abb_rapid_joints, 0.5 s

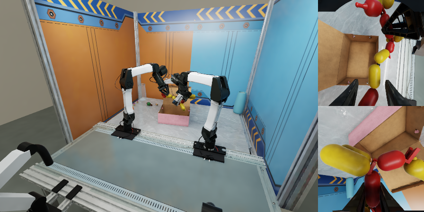R joints 59 83 83 -70 29 -98, 227 -80 235, 57 1 -82, 38 88 28, 25. L joints -31 90 97 -75 28 42, 248 63 262, 3 -57 -82, -98 -17 8, 53. Camera -828 -270 634, 86 33 -39, 36 -93 0
T_ROB_R: MoveAbsJ [58.9,82.9,83.0,-69.9,28.5,-98.3], vmax, fine, tool0;
T_ROB_R: g_MoveTo 25.2;
T_ROB_L: MoveAbsJ [-31.4,90.3,96.8,-75.5,28.0,42.5], vmax, fine, tool0;
T_ROB_L: g_MoveTo 52.9;

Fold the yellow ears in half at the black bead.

T_ROB_R: MoveAbsJ [58.8,84.0,83.6,-75.0,31.7,-101.5], vmax, fine, tool0;
T_ROB_R: g_MoveTo 0.0;
T_ROB_L: MoveAbsJ [-31.9,90.2,96.1,-76.2,29.3,42.1], vmax, fine, tool0;
T_ROB_L: g_MoveTo 52.3;
